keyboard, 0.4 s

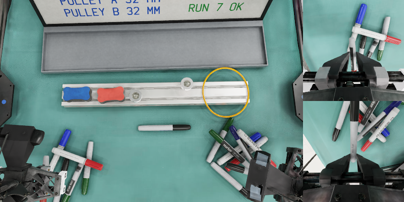R 290 606 -69, 2 100 2, 25 -3 97, 12. L -263 617 -53, -1 99 13, 100 1 -7, 14. Camera 681, -1 98 20, 100 1 0

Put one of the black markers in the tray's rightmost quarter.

R> d1 f1 s1 x12 L> r12 s2 k4 x14
